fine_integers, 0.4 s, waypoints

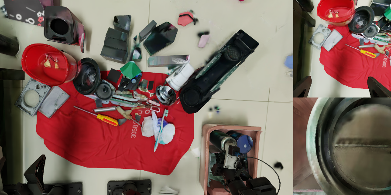R 176 -537 52, 43 0 -90, -1 -100 -1, 0. L 280 102 296, 46 0 -89, 0 -100 0, 92. Camera 464 -167 693, -7 -9 -99, 1 -100 9
17649,-53671,5213,-30605,228,-6996,0,28017,10225,29641,-30481,-25,-7473,9168

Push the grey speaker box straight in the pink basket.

18419,-53566,4981,-30295,63,-7452,0,28020,10222,29647,-30482,-26,-7497,9220
